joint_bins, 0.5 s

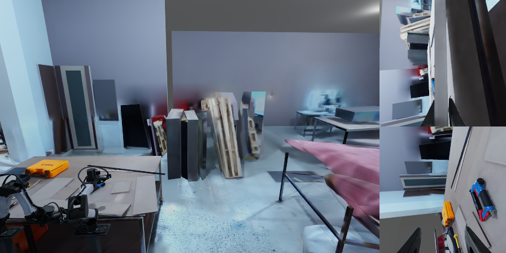R joints 13 41 32 -2 2 89, 304 -243 289, 96 20 -19, -18 -6 -98, 53. L joints -91 115 40 50 -50 65, 127 -108 82, 76 -59 -27, -27 8 -96, 13. Camera -1054 -956 1041, 97 -4 -24, -4 -100 0

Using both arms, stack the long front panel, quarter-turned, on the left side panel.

128 126 127 129 127 128 148 127 127 128 129 128 131 0
